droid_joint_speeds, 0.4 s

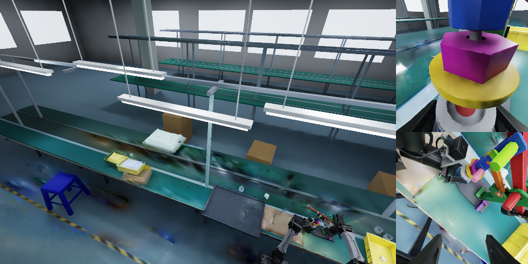R joints 4 68 74 -68 1 -39, 271 -179 240, 44 3 -90, 61 -74 28, 60. L joints -29 134 60 63 35 6, 421 -139 56, 42 -89 -18, -90 -43 0, 71. Camera -861 589 1754, 80 25 -54, 30 -95 0

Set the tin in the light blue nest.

[0.00, 0.00, 0.00, 0.00, 0.00, 0.00, 0.35, 0.00, 0.00, 0.00, 0.00, 0.00, 0.00, 0.24]
